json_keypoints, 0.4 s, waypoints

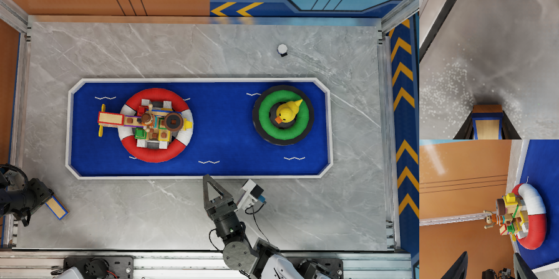R 265 -10 155, 90 42 -10, -13 5 -99, 50. L 212 467 17, 0 0 -100, 67 -74 0, 30. Camera 301 -10 860, 10 -1 -100, 1 -100 1
{"right": {"points": [157.4, -60.9, 166.7, 270.0, -11.6, 189.9, 260.9, -8.3, 120.3]}, "left": {"points": [211.8, 467.0, 136.9, 228.6, 448.8, 16.8, 194.8, 486.2, 17.0]}}

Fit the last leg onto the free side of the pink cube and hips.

{"right": {"points": [157.4, -60.8, 166.7, 269.9, -11.5, 189.3, 260.9, -8.3, 120.5]}, "left": {"points": [214.7, 461.7, 158.3, 223.1, 457.4, 38.2, 209.6, 472.2, 38.4]}}
